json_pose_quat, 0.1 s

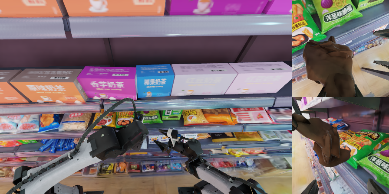R 250 -103 106, 50 87 4, 87 -50 -2, 66. L 220 9 177, 55 -25 -80, -43 -90 -1, 32. Camera -42 -26 731, 69 -3 -73, -4 -100 0
{"right": {"position": [0.250, -0.103, 0.106], "rotation": [0.367, -0.602, -0.342, -0.621], "gripper": 0.066}, "left": {"position": [0.220, 0.009, 0.177], "rotation": [0.064, 0.925, -0.210, 0.311], "gripper": 0.032}}

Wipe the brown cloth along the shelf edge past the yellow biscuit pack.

{"right": {"position": [0.254, -0.077, 0.114], "rotation": [0.372, -0.607, -0.368, -0.598]}, "left": {"gripper": 0.028}}
